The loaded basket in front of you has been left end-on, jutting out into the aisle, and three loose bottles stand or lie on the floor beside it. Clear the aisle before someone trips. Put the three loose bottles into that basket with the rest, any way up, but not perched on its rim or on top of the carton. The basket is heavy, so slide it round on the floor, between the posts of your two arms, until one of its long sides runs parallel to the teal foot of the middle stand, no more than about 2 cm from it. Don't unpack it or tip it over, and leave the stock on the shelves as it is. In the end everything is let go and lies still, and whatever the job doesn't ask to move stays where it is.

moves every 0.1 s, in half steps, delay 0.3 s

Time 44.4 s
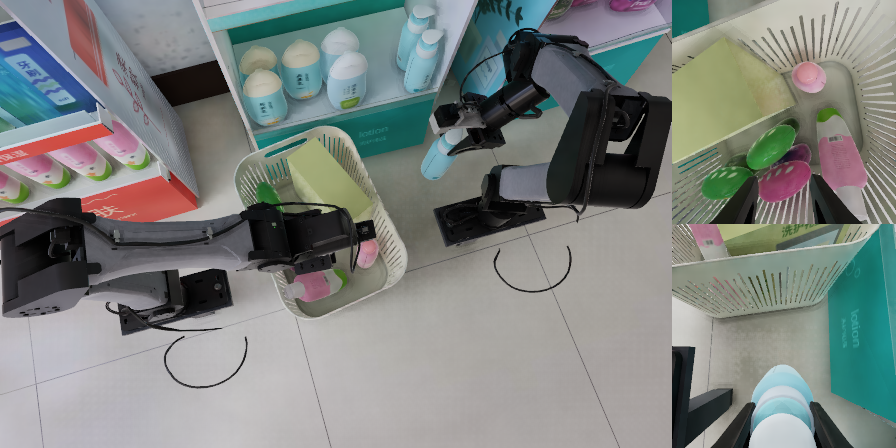C575 R554692341444581483472501596040 L495696296527593527519523404039

R460426441486480510490 L439506473482548517500
R458424439484478510490 L438506470482550517500
R462430446486480510490 L442508469481546515500
R460428446486480510490 L444500472481548513500
R457430443488476511490 L448496473484550512500
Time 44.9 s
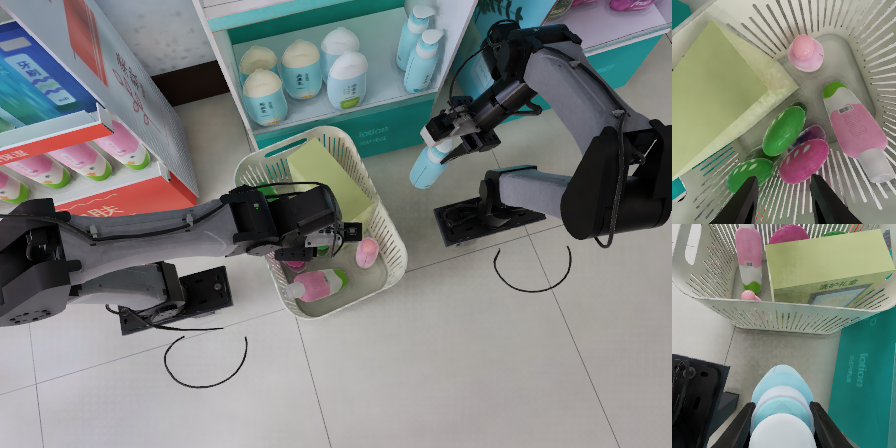C575 R547681332446580472452498588040 L489695299524595521496523403039

R461436450489480509490 L455496471482544509500
R457436451490480512490 L458490472485546508500
R450436451492476512490 L459486477485550508500
R456444459494480513490 L468486475484542505500
R444450464495480515490 L465484477484544505500
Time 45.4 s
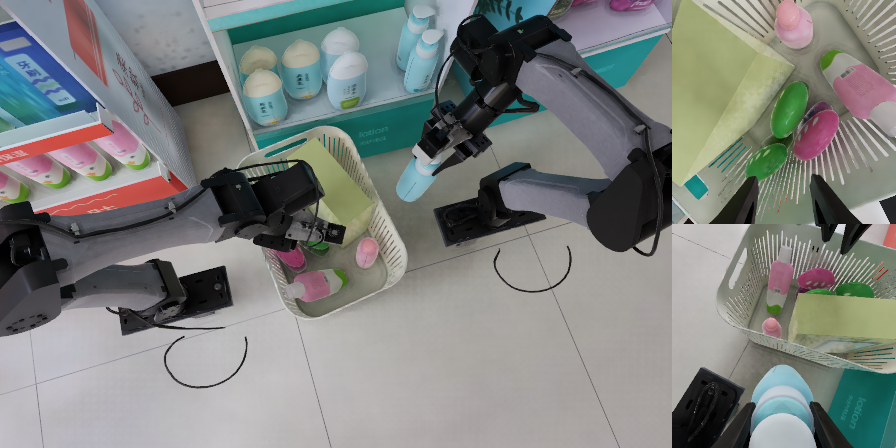C575 R540672322450577461434496575040 L482693303521596517474522406039

R431460466498476518490 L464486474484546505500
R434464475500478519490 L467490473484540505500
R427472473500476521490 L465490472484542505500
R422482469500474521490 L463490472482546505500
R429482474500478519490 L469490471482538503500
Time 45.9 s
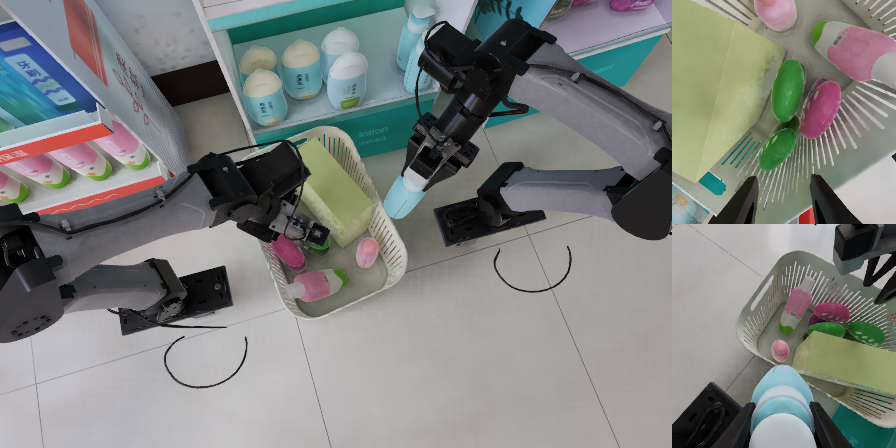C575 R533666311458576450419493558040 L476692306518597513454520414039

R435504473502478513490 L470492470482538505500
R440522477505478510490 L470496468480538504500
R443534474508476509490 L470496470480536504500
R446550473508474507490 L467500473481536507500
R446562473510472507490 L467502473481540509500
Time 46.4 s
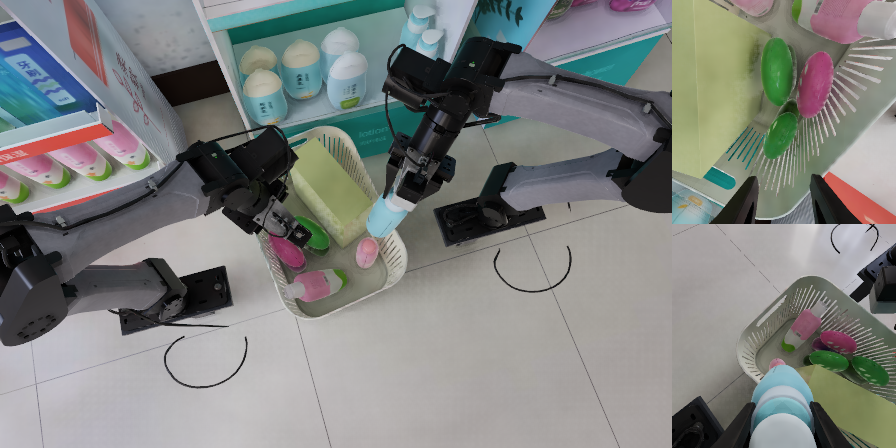C575 R526668303465574443409489541040 L470692309514598511437517424039

R448556478510474507490 L468504473481536507500
R449560476512472510490 L463512472480534511500
R450564474513472510490 L459520470482534511500
R450568472513470510490 L457526470481532513500
R456574472512470508490 L462534474484528512500
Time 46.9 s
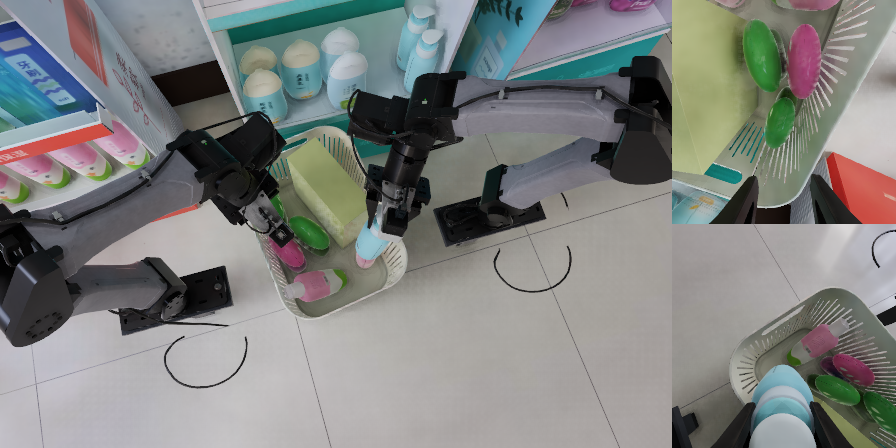C575 R521678295479577439403490521040 L465691312511599510425514436039

R460578475513472506490 L468544473485524508500
R464584474513472506490 L476548478486522504500
R474590475512474502490 L484550478487516502500
R482592478513478500490 L488548477485512500500
R484586483513480500490 L490548472485508500500
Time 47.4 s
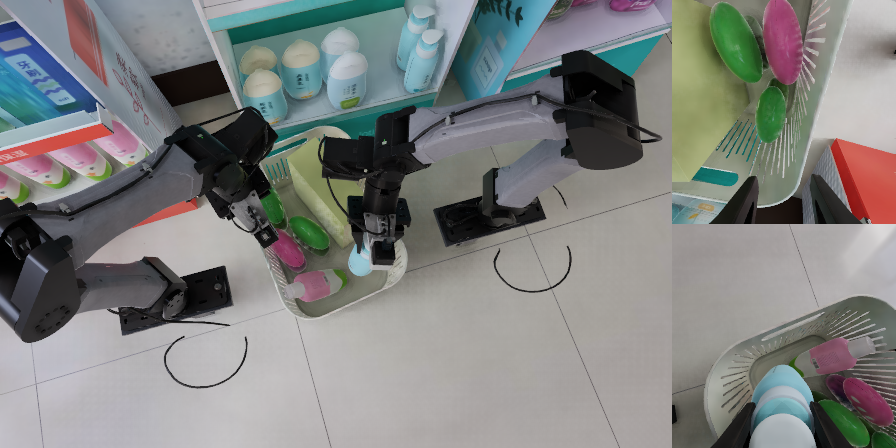C575 R517691288493581441400491500040 L460695314506599509416509447039

R487584488511486499490 L494546467484504497500
R488580492510490501490 L497544463484502497500
R491574495508492500490 L499540462482500497500
R490556497506496502490 L499532462482500497500
R487548500 L500528460482500497500
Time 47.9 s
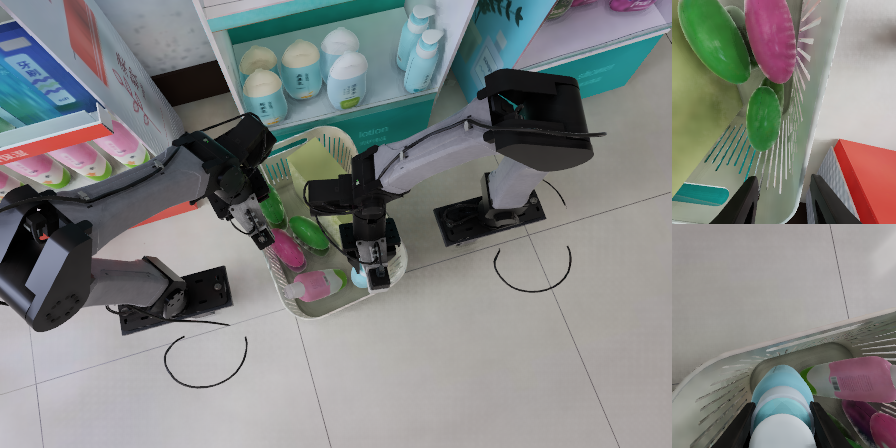C575 R518707282506584446401497486040 L459702316504600509414508450039

R489544503 L500526458482500497500
R491544503 L497528455482500497500
R492542504 L497526455482500498500
R492538504 L497524455480500498500
R492532504502500501490 L497520455480500498500
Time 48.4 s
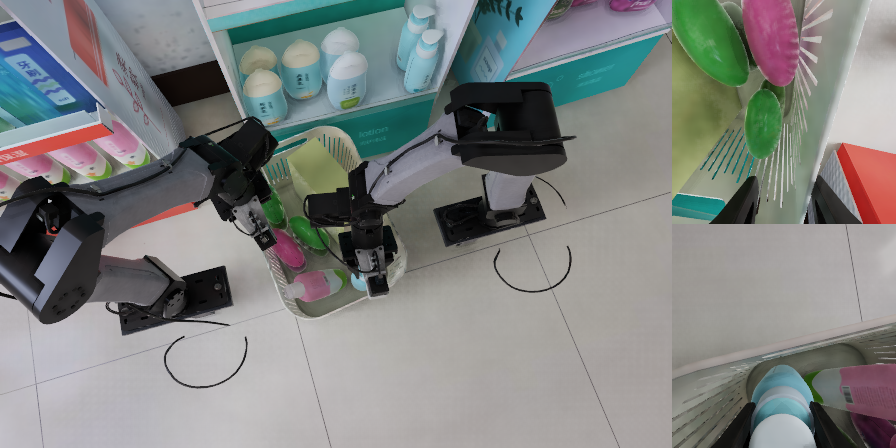C575 R518715282507585447401498483040 L459705316505599509414509450039

R495530503501500498490 L495518461484502497500
R495532503499502496490 L496514467486502498500
R496532501 L494514471488504498500
R495526503 L495514469488504498500
R493518502 L494514465486504498500
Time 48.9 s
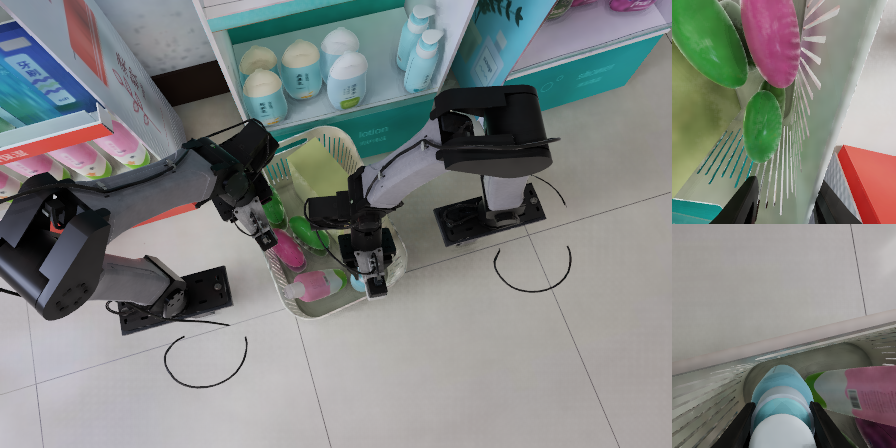C575 R518719282507585448401498483040 L459707316505599509414509450039

R493514502 L495514463485504500500
R495514503 L495514463484504499500
R497514501 L495512463484504499500
R497510501 L495512463484504497500
R496504501 L497512463486504498500
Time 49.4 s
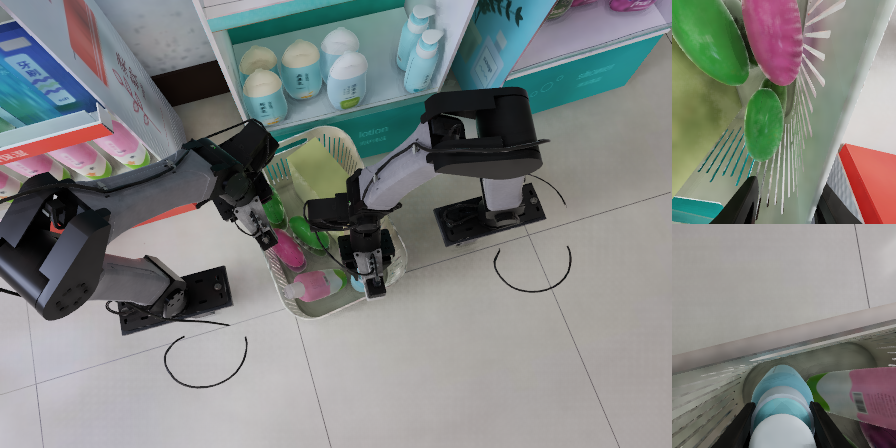C575 R518721281508585448401499483040 L459707317505599511414509450039

R496500501 L499508468486504498500
R496500499 L502502480490502497500
L500500487494502498500
L497500489
L496500492
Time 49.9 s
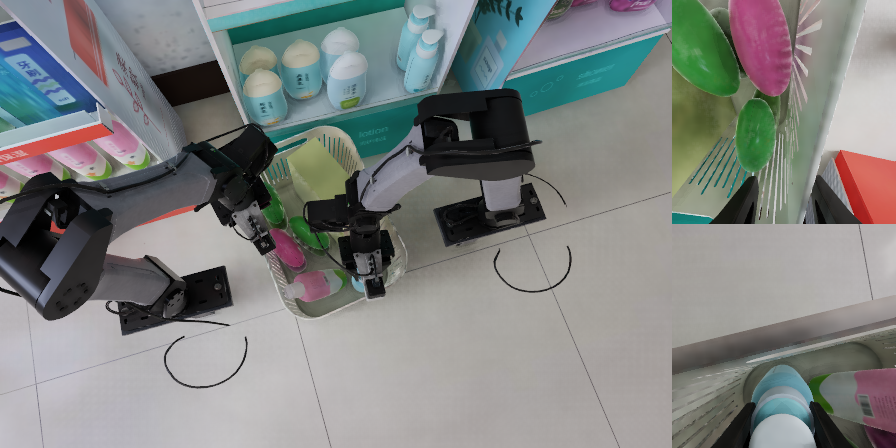C575 R518723282509585448401500483040 L458709314505600507414508450039

L494500494
L495498496
hold
hold
hold
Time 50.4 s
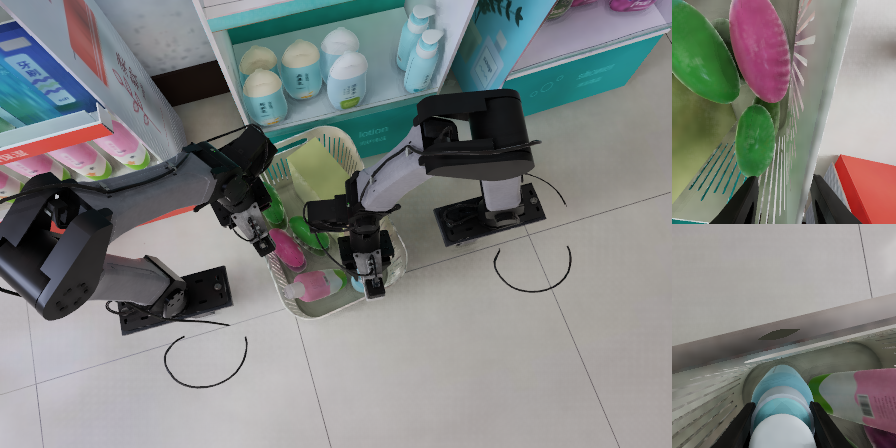C575 R518723282509585448401500483040 L459709313506600504413507451039

hold
hold
R500498500501500498522
R500496500501498498522
R505502506503498497515
R515510511508498494500
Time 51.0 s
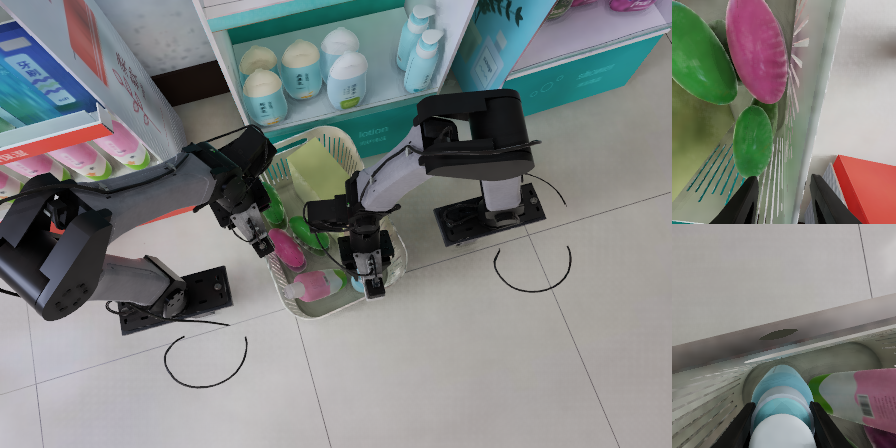C575 R518723281508585447401499483042 L458709313506600504413507451039

R523486513510500487500
R525456514510500482500
R516426517515510479500
R506402521520518483500
R495402522526532483500
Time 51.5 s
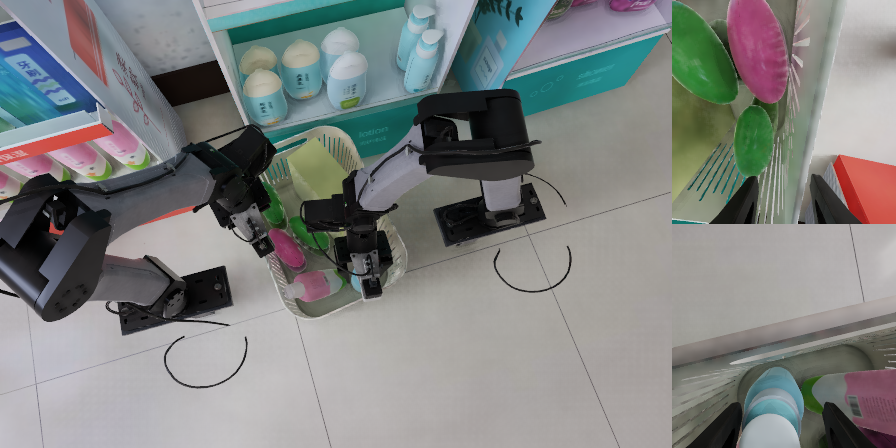C575 R516721281509584446401500483060 L458709313506600504413507451039

R493418521532542479500
R490444518535550475500
R488460513536552478500
R488468511536554478500
R487470508537554482500
